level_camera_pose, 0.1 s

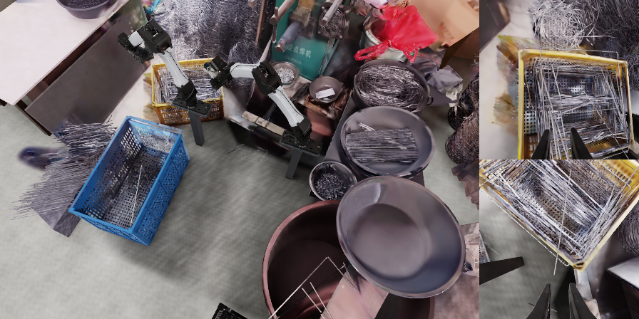R -139 1367 1180, -40 85 34, 66 0 75, 20. L -513 1321 1342, 20 83 52, 94 -32 15, 22. Camera 1762, 0 89 46, 100 0 0
R465842545460585534566500575020 L372830586520583552594468515022

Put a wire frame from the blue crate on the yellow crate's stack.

R465843545461586534566501575020 L372830586520583553594468515022
